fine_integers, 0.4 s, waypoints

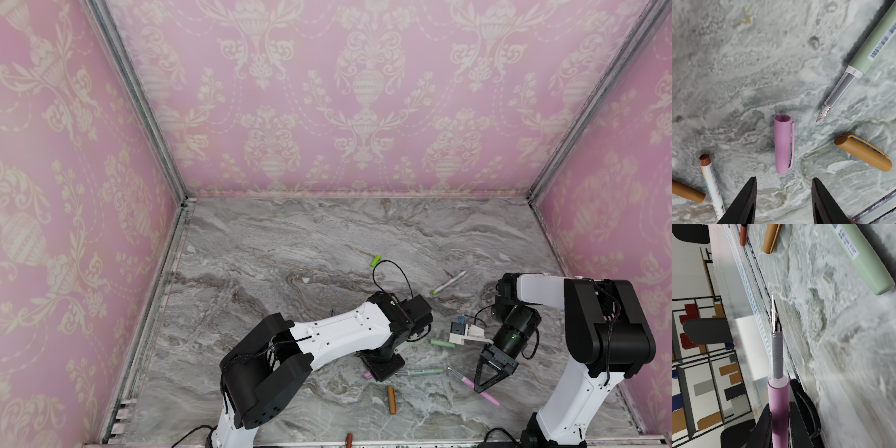R 129 -215 68, -65 58 -49, 36 -33 -87, 10. L 181 4 51, 0 0 -100, -85 -53 0, 37. Camera -93 111 891, 63 -3 -78, -2 -100 2
12910,-21480,6831,-19435,-8634,5109,1041,18072,355,5074,-27448,15261,64,3676

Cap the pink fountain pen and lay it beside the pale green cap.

12910,-21480,6831,-19435,-8634,5109,400,18191,289,404,-27515,15214,-29,3640
